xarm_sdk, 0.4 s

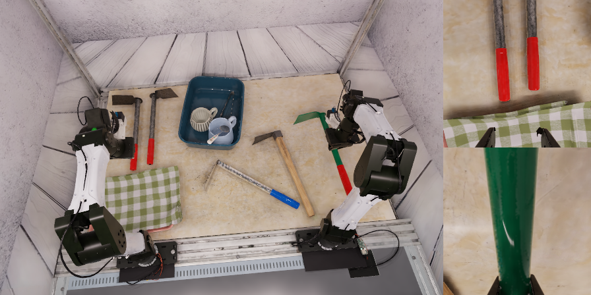R 310 -393 87, -2 1 -100, 3 -100 -1, 22. L 325 350 168, 40 -3 -92, -6 -100 1, 44. Camera -127 45 960, 48 -2 -88, -8 -100 -2
right.set_servo_cartesian([309.7, -393.4, 87.2, -179.5, 0.9, 1.7])
right.set_gripper_position(196)
left.set_servo_cartesian([324.9, 350.2, 168.2, 179.5, -23.8, -3.3])
left.set_gripper_position(398)

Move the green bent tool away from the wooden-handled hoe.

right.set_servo_cartesian([315.4, -500.9, 77.3, -180.6, -1.3, 0.6])
right.set_gripper_position(0)
left.set_servo_cartesian([325.1, 350.1, 167.9, 179.5, -23.8, -3.3])
left.set_gripper_position(401)
